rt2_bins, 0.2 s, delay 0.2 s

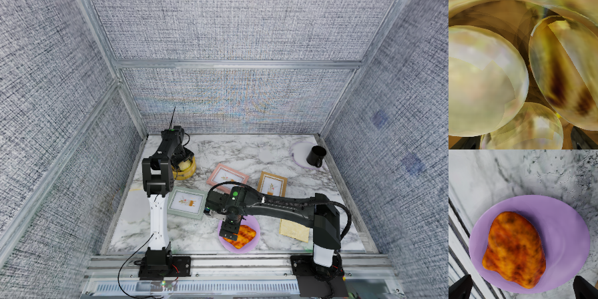R 134 37 108, 4 3 -100, 96 -29 3, 94. L 483 288 46, 5 -7 -100, 73 -67 8, 78. Camera -125 71 886, 65 -1 -76, -1 -100 0

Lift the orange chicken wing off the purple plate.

0 128 128 128 128 128 128 0 128 128 128 128 128 128 46
